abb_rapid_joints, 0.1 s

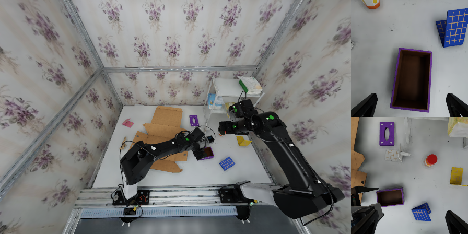R joints 15 77 90 -77 6 13, 285 -246 269, 46 1 -89, 0 -100 -1, 93. L joints -56 111 80 -24 14 14, 244 -125 92, 12 -59 -79, -97 -25 4, 93. Camera -56 59 788, 64 -1 -77, -2 -100 1
T_ROB_R: MoveAbsJ [14.7,77.2,90.3,-76.8,6.3,13.0], vmax, fine, tool0;
T_ROB_R: g_MoveTo 93.4;
T_ROB_L: MoveAbsJ [-55.9,110.8,80.4,-24.2,13.6,14.2], vmax, fine, tool0;
T_ROB_L: g_MoveTo 93.4;

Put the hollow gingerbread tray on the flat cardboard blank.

T_ROB_L: MoveAbsJ [-56.6,114.5,83.6,-21.7,16.6,18.9], vmax, fine, tool0;
